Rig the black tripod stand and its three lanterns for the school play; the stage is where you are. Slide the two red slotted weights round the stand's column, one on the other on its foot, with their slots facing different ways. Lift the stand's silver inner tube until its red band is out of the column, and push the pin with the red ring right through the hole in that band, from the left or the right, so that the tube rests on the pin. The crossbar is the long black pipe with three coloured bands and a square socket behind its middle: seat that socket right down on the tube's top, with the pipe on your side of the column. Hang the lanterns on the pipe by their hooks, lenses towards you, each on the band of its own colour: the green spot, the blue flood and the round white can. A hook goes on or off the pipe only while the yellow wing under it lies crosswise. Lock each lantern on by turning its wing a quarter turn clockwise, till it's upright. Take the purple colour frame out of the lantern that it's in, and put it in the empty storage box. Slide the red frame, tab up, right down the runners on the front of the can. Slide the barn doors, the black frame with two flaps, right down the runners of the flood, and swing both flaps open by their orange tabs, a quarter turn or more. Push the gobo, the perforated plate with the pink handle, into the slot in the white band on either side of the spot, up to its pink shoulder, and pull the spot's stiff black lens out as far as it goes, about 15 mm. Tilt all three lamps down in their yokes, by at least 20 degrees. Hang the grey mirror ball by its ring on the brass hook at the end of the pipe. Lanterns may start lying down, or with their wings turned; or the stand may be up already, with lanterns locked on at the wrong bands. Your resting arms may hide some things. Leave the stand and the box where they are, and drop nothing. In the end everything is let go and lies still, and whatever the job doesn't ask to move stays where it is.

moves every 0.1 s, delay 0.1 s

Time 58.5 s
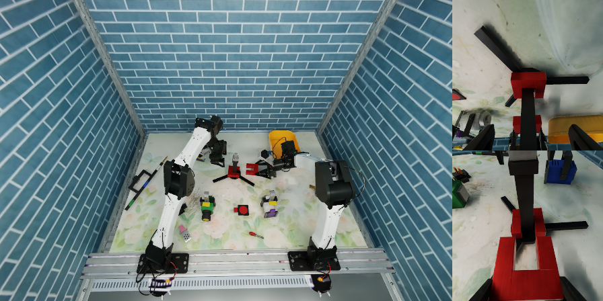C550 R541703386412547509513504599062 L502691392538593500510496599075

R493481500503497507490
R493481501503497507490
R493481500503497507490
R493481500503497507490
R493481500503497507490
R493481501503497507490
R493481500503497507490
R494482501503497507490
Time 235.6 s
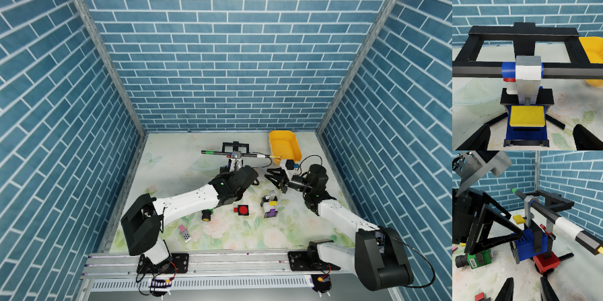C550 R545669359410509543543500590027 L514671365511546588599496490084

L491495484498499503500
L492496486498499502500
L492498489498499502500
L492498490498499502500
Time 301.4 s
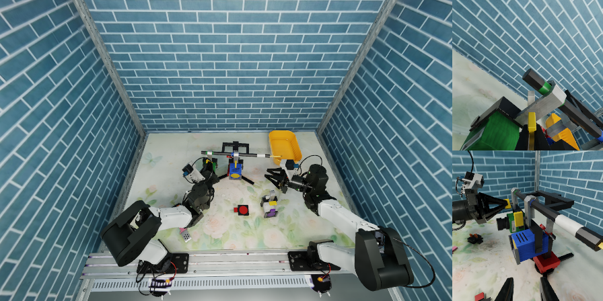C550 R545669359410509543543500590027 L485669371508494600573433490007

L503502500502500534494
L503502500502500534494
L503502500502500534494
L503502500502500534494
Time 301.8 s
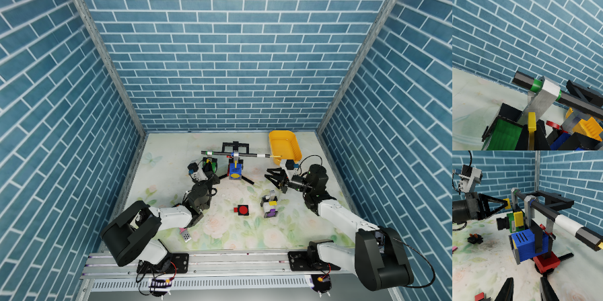C550 R545669359410509543543500590027 L484669371509494599590457490007

L503502500502500533494
L503502500502500532494
L503502500502500528494
L503502500502500525494
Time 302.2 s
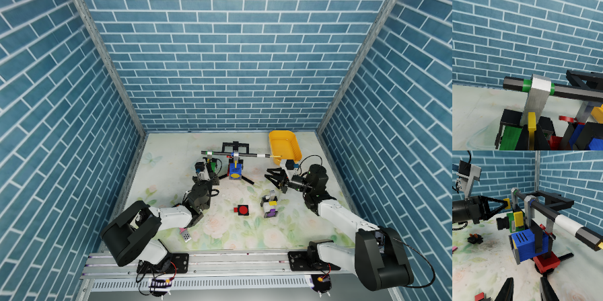C550 R545669359410509543543500590027 L484669371509495599598484490007

L503502500501500520494
L503502500501501515494
L503502500500501510494
L503502500500501507494
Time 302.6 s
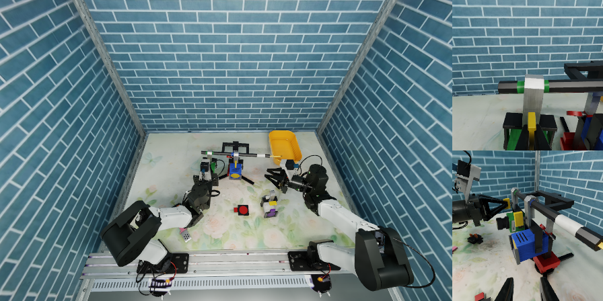C550 R545669359410509543543500590027 L484669371509495599600501491007

L503502500500501505494
L503502500500501504494
L503502500500501503494
L503502500500501503494
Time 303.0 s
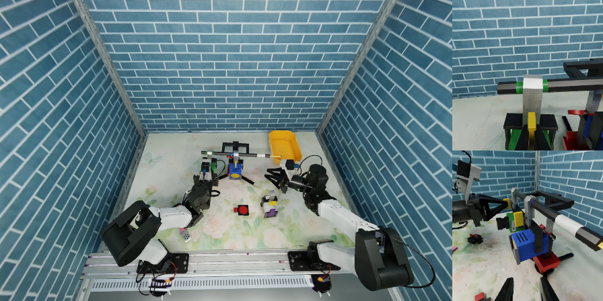C550 R545669359410509543543500590027 L484669371509495599600504491007

L503502500
L503502500
L503502500
L503502500
L503502500
L503502500
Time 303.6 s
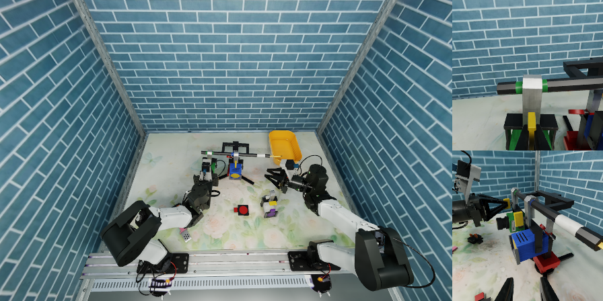C550 R545669359410509543543500590027 L484669371509495599599505491007

L503502500
L502502500
L501501500500501500518
L500500500500500500518
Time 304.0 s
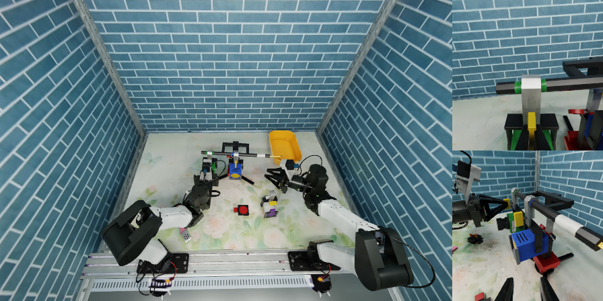C550 R545669359410509543543500590027 L484670371509495599599506491008

L500500500500500500514
hold
hold
hold
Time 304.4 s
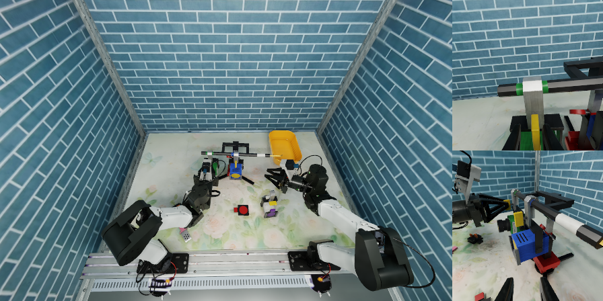C550 R545669359410509543543500590027 L484669371509495600599506492023

L500499492
L499497485
L497497476
L496496470
L496499473
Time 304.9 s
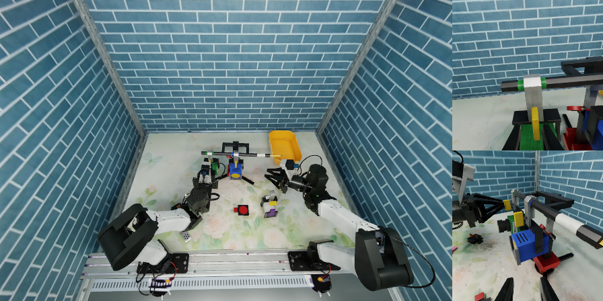C550 R545669359410509543543500590027 L484669367509494599599505491023

L496503479
L496504489498499502500
L497504494498499502500
L497504497
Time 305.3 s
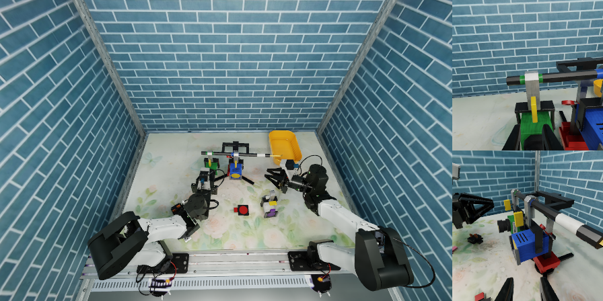C550 R545669359410509543543500590027 L483668361509493599599505491023

L499504498
L499503498
L500503498
L500503498
L500503498
L500503498
L500503498
L500503498
L500503498
L500502498
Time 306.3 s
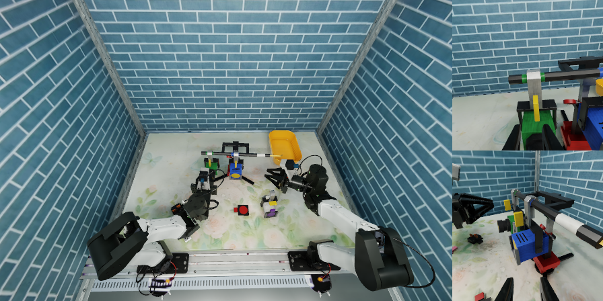C550 R545669359410509543543500590027 L483668361509494599600505492023

L500501498
hold
hold
hold
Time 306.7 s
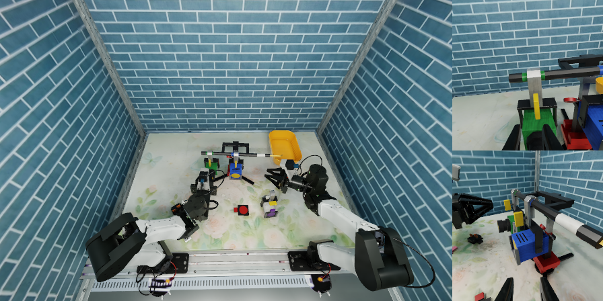C550 R545669359410509543543500590027 L482669361509495599599506492023

hold
hold
hold
L499501499498501501500
L498503498497501502500
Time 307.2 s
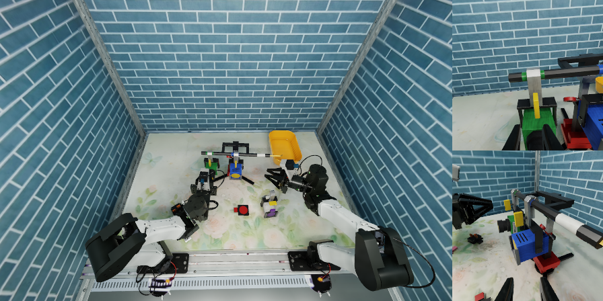C550 R545669359410509543543500590027 L482669360509495599599506491023

L495506497494503503500
L493510496490504505500
L491516494486507507500
L488521494483508509500
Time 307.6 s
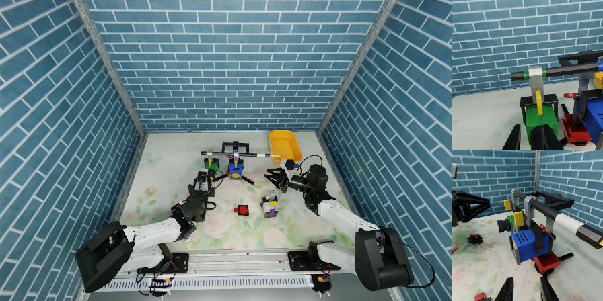C550 R545669359410509543543500590027 L480668358511499599599509489023

L487527493479510511505
L488532492476512513505
L487533490472514514505
L487531488470515515500
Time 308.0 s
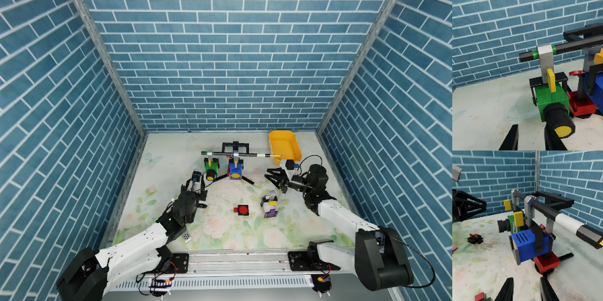C550 R545669359410509543543500590027 L474673356517517597597516480028

L484533483467518517500
L481537478464520519500
L477542473460523520506
L477543469457525521506
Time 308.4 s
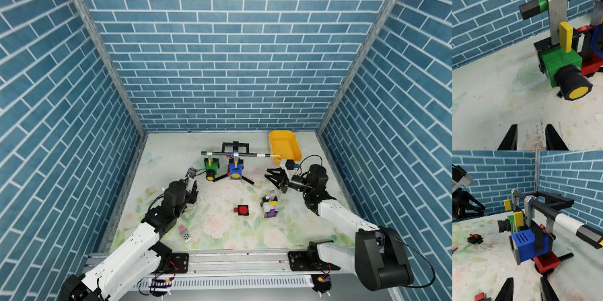C550 R545669359410509543543500590027 L464680353521547586591523465031

L478541467456527520506
L479542465455528519500
L477538463457527517500
L476533463460526516500
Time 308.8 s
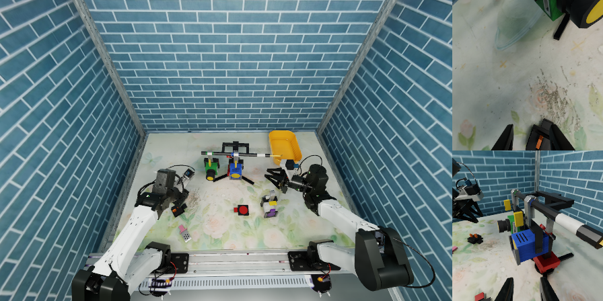C550 R545669359410509543543500590027 L453692346519583552577520440038

L477526466464524515505
L477522470466522514505
L487521480475516510500
L496521490483510508500
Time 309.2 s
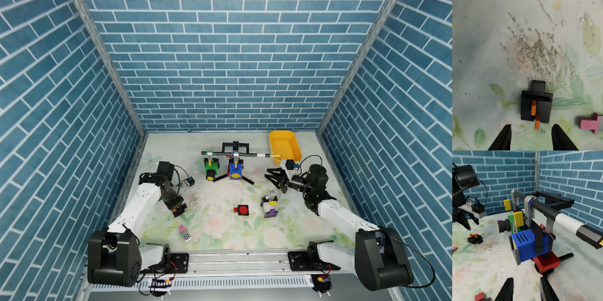C550 R545669359410509543543500590027 L446702338512598514560504420042

L503516497491506504500
L506512502496503502500
L504507503
L502504503
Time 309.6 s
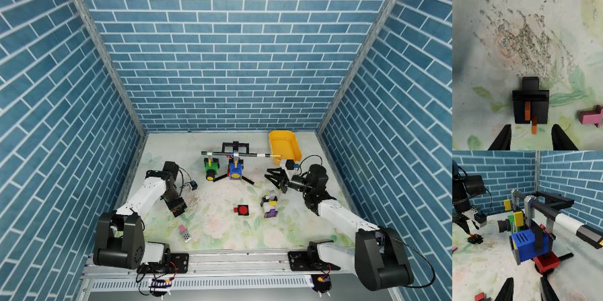C550 R545669359410509543543500590027 L446706337508600504554499416042

L500504500
L500504499497499500500
L500504498497499500500
L500504498497499500500
